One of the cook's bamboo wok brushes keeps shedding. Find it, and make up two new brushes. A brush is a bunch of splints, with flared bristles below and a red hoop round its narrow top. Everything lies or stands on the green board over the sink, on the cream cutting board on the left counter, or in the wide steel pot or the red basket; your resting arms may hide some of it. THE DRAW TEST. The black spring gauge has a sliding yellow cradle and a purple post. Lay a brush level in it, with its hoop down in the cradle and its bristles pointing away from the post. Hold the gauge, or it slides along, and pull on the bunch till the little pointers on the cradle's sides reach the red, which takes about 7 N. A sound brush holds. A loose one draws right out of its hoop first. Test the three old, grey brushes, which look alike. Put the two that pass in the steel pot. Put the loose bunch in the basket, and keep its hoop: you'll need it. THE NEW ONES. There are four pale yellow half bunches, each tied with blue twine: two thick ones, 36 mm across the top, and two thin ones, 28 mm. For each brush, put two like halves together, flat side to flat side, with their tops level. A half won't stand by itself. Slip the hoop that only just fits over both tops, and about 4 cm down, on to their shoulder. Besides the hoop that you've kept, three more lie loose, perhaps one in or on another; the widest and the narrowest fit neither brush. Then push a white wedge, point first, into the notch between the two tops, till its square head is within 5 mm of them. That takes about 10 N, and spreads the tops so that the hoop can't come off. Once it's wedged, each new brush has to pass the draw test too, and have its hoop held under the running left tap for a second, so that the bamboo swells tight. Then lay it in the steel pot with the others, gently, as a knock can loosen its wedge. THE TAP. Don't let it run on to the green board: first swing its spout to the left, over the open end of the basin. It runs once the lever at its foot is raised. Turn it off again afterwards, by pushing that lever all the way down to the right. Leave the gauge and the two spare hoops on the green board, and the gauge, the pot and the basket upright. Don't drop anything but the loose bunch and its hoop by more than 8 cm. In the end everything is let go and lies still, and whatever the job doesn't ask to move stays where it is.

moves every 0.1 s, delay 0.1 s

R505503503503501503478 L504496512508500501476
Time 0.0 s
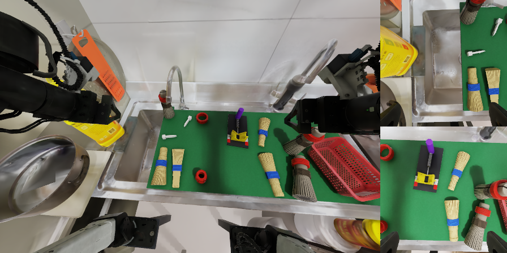C556 R574565298503587550600500495094 L437566306504588547600501491094

R511507505506502506478 L509492523516500502476
R524521499507505510488 L521492529524501501487
R533528493509506511500 L533487531532501499500
R538536485511507511500 L541482529537500496500
R539540483514506510500 L544478531540499494500
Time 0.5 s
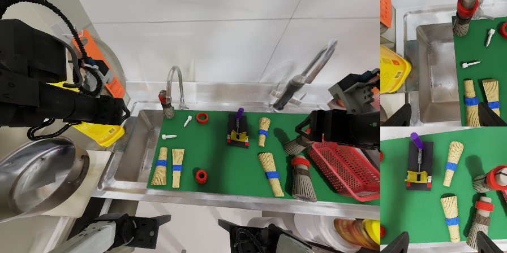C556 R583574295501587549598508484072 L444570311506583556599502487071

R539546485514505509500 L544476533540498492500
R540548489515504507500 L543475534540498490500
R540549494515504505500 L540475532538497489500
R542552495515504504500 L538473528537497488500
R537553497513503503500 L533472525533498488500
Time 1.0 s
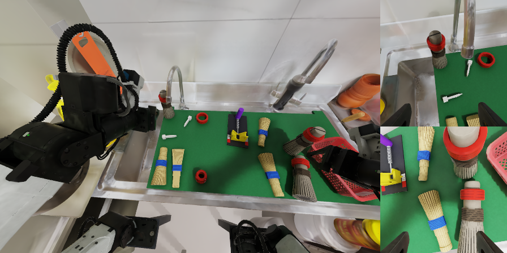C556 R603601283498583556590526464072 L466576318515556581598503479071

R530553497511502501500 L528472522528499488500
R512544501507500502500 L516479522519498491500
R498537503505498503500 L508490522510497495500
R495520506504497502500 L503495517505497497500
R496509506504497501500 L501494511504497498500
